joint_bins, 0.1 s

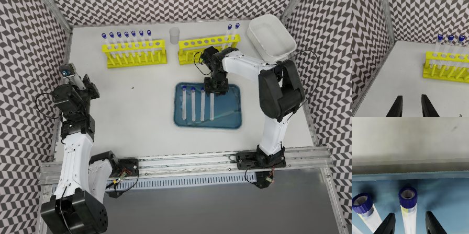R joints 26 118 81 -59 -5 33, 309 -140 21, -15 2 -99, -13 -99 0, 38. L joints 13 51 25 6 3 1, 322 377 198, 92 18 -34, 19 -98 0, 25. Camera -46 52 836, 30 -2 -95, -6 -100 0

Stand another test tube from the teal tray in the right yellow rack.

128 128 128 128 128 128 106 128 128 128 128 128 128 69
